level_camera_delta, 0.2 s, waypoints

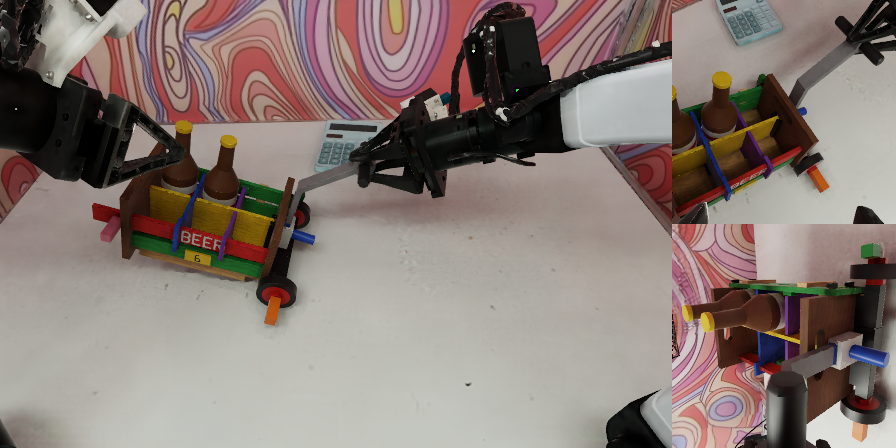R 26 314 448, -88 42 23, 42 91 -5, 25. L -174 201 334, 47 63 62, 79 0 -61, 68. Camera 495, -2 68 74, 100 3 0

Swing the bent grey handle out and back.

R535501497500501499475 L500500500500500500501
